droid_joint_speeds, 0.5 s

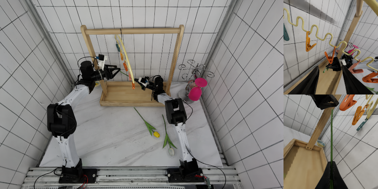R joints 14 149 112 49 -53 -24, 594 -15 184, 38 92 11, 75 -37 55, 4. L joints -8 116 100 14 50 -13, 546 103 334, 52 -85 -2, -82 -51 27, 55. Camera -134 -53 879, 64 0 -76, -1 -100 0

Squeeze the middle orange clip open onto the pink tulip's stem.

[0.08, 0.10, 0.20, 0.15, 0.04, 0.43, 1.00, 0.00, 0.00, 0.00, 0.00, 0.00, 0.00, 0.42]
